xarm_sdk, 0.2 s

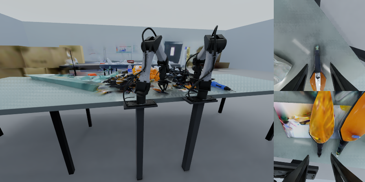R 178 -312 44, -3 0 -100, 24 -97 0, 51. L 185 -15 38, -18 -10 -98, -72 70 6, 52. Camera -623 362 316, 93 -16 -32, -17 -99 0
right.set_servo_cartesian([177.8, -311.6, 43.9, -179.8, 1.5, 13.9])
right.set_gripper_position(475)
left.set_servo_cartesian([185.4, -15.2, 37.6, 176.7, -11.4, -133.5])
left.set_gripper_position(482)

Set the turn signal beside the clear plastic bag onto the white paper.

right.set_servo_cartesian([194.0, -301.3, 97.2, -181.4, -1.6, 15.9])
right.set_gripper_position(478)
left.set_servo_cartesian([199.0, -13.0, 98.0, 181.5, -11.6, -129.7])
left.set_gripper_position(485)
